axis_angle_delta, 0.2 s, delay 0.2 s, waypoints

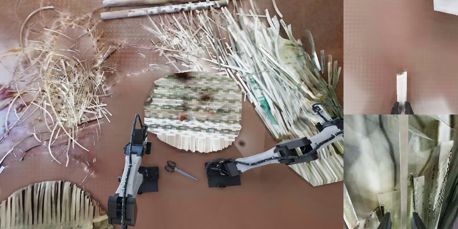R 198 -797 86, 22 -46 -86, 37 -77 51, 25. L 154 207 15, 12 -2 -99, -19 -98 -1, 7. Camera 105 56 1088, 20 -2 -98, -7 -100 1

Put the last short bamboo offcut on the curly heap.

right position: -0.1 0.2 2.0; rotation: 0.10 0.82 -0.57 0.7; gripper: 2.6
left position: 0.1 0.1 2.1; rotation: -0.44 0.89 -0.07 0.4; gripper: 0.0
